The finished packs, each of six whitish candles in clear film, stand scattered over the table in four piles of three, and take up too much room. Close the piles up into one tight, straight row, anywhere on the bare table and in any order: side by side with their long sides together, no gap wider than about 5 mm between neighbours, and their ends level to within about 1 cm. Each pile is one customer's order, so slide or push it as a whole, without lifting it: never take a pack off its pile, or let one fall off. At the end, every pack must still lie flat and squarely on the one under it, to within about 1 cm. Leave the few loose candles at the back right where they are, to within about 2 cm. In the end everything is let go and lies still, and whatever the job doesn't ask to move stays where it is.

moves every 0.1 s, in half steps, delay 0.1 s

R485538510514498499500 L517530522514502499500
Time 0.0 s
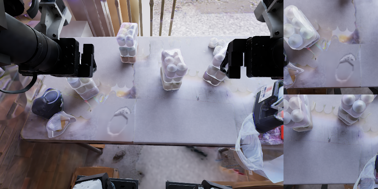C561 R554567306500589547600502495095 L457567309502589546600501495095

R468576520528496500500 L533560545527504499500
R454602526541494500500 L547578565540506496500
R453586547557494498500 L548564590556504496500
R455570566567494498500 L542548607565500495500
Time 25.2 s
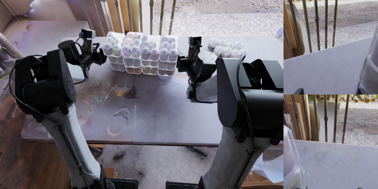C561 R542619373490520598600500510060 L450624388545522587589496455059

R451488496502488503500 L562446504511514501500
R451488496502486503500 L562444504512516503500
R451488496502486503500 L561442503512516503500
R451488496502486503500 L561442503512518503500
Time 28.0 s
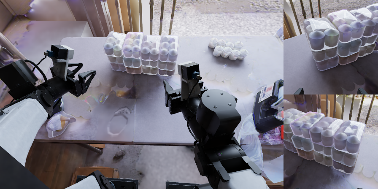C561 R520594317473528592596500528060 L450597332550533580585501447059

R514512486487510500500 L514502466495508497500
R513502494494510502500 L508496478
R512492498500508503500 L503490485
R511484501502508503500 L501486489
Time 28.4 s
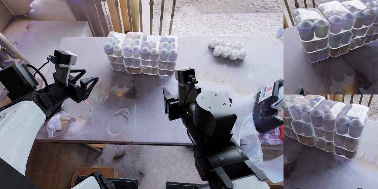C561 R520599314475537590596500527060 L452599327552537577583497445059

R510482503505506503500 L500484490506502501500
R507482502505506503500 L502484493506502501500
R506488501504504502500 L502486496
R504492502 L502494499
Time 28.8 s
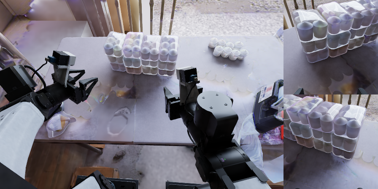C561 R521598314477536590597501524060 L452598326553536577583498444059

R501496502
hold
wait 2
L524530517502488499494
L550558534503478498494
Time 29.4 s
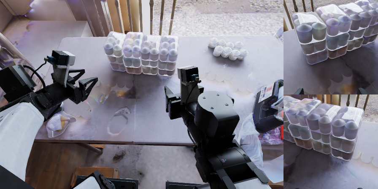C561 R521597314478535591597501523060 L452598326553535577583498444058

L567580549506468498490
L559568568513460500493
L539554584520450502490
L532548589522444503493
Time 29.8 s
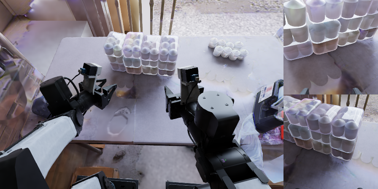C561 R521597314478535591597501523060 L468614328550537578585494448047

L532542589525442503489
L531536588530440502493
L522524589533442499492
L516514587534446498495
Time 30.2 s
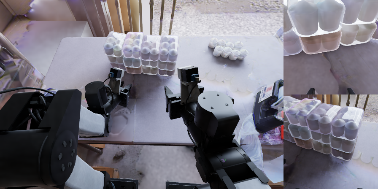C561 R521597314478535591597501523060 L480631337536539585593496462035

L500486600537456496500
L491470604539466495500
L485468581531474494500
L485476555521480494500
